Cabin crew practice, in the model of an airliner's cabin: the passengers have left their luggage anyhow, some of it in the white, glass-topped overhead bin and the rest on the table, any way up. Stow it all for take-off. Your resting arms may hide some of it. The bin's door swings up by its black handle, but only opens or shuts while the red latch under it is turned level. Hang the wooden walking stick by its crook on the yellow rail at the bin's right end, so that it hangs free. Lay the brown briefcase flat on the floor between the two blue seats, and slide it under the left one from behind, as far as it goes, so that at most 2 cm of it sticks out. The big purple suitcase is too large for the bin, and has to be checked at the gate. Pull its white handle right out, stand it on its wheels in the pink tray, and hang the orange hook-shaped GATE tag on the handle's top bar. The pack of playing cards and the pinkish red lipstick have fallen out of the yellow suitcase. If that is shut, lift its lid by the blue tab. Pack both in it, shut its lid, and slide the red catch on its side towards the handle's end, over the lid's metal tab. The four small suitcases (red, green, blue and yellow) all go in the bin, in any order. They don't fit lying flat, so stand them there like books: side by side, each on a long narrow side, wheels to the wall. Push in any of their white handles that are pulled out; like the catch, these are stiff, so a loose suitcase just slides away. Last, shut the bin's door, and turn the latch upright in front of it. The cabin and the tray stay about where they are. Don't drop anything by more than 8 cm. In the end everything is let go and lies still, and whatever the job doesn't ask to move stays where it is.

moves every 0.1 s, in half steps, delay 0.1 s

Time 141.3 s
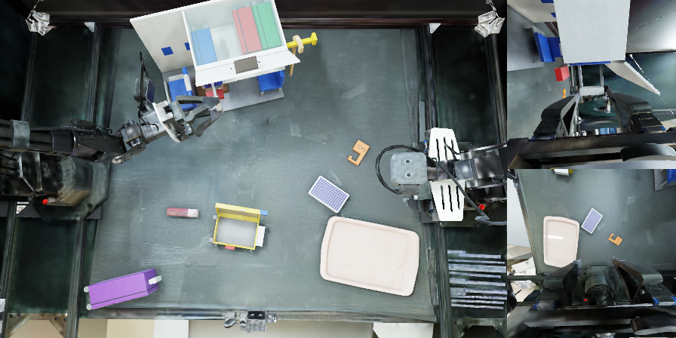C580 R567671276467594500500500600062 L481673313590500543500400501054

L504500492499458498500
L503496498500454497500
L503494498499454498500
L503496498499454498500
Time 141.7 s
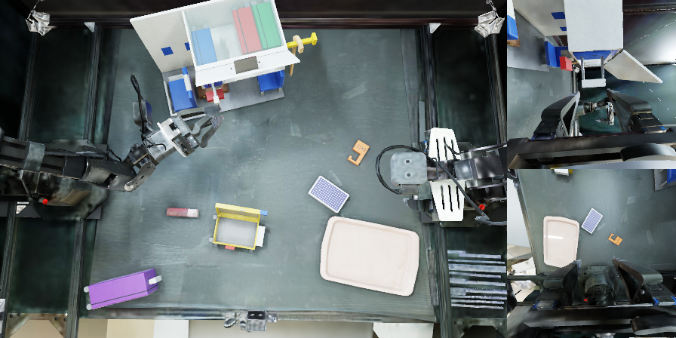C580 R567671276467594500500500600062 L481674311577501563500400501054

L504496495498454497500
L502498496499454498500
L502498496499454498500
L503498493499454498500
